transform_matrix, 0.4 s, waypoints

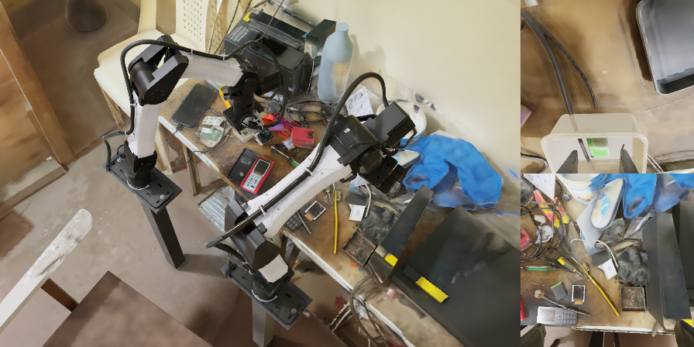R 275 -278 308, 47 0 -88, -1 -100 -1, 92. L 311 125 26, 0 1 -100, -98 18 0, 27. Camera -286 -451 1211, 38 32 -87, 66 -75 1
right matrix: 0.881 -0.011 0.474 0.275 -0.013 -1.000 0.000 -0.278 0.474 -0.006 -0.881 0.308; gripper: 0.092
left matrix: -0.177 -0.984 0.002 0.311 -0.984 0.177 0.005 0.125 -0.006 -0.001 -1.000 0.026; gripper: 0.027

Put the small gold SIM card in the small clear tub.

right matrix: 0.880 -0.011 0.474 0.276 -0.013 -1.000 0.000 -0.278 0.474 -0.006 -0.880 0.308
left matrix: -0.175 -0.982 0.074 0.300 -0.985 0.174 -0.020 0.109 0.007 -0.076 -0.997 0.067; gripper: 0.026
